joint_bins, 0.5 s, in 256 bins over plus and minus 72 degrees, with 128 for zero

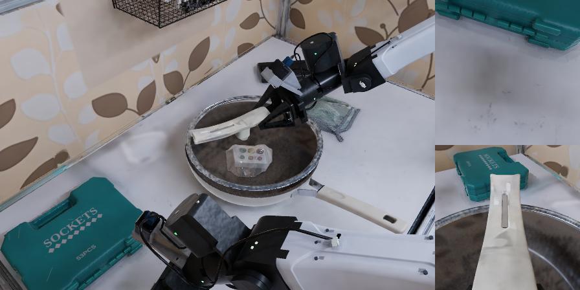R joints 29 110 67 18 -33 -14, 416 28 155, 41 84 -35, 90 -44 0, 39. L joints 12 73 40 -19 -2 -2, 323 381 100, 60 16 -78, 26 -97 0, 94. Camera 79 538 673, 48 -53 -70, -74 -67 0

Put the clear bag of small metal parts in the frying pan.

128 130 126 132 128 128 0 128 128 128 128 128 128 255
